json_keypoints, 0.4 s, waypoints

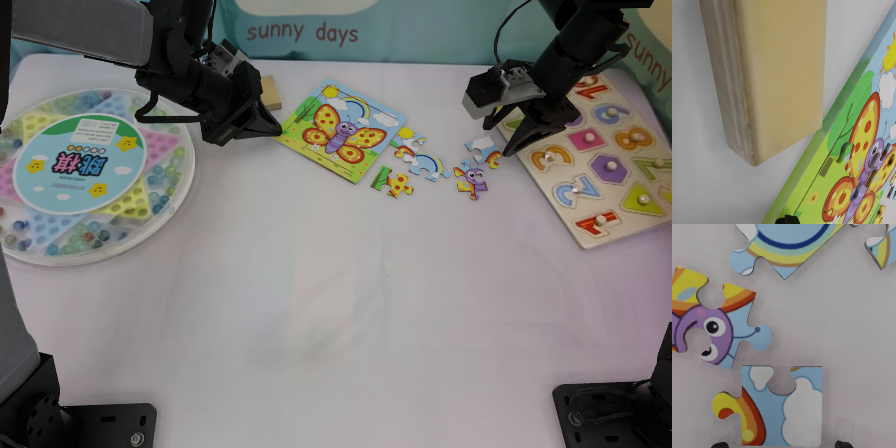R 373 -225 26, -12 35 -93, 95 32 0, 50. L 403 96 17, 14 -66 -73, 14 -72 68, 0. Camera -61 44 533, 50 -5 -86, -5 -100 3
{"right": {"points": [387.6, -266.9, 137.4, 340.3, -235.9, 26.0, 406.4, -213.9, 25.8]}, "left": {"points": [385.7, 175.8, 105.4, 404.2, 88.9, 24.1, 401.5, 103.4, 10.5]}}

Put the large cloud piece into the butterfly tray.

{"right": {"points": [386.0, -267.5, 126.5, 338.3, -236.7, 15.1, 405.2, -214.5, 14.9]}, "left": {"points": [384.5, 177.1, 103.4, 403.2, 92.2, 20.1, 400.0, 106.8, 6.9]}}
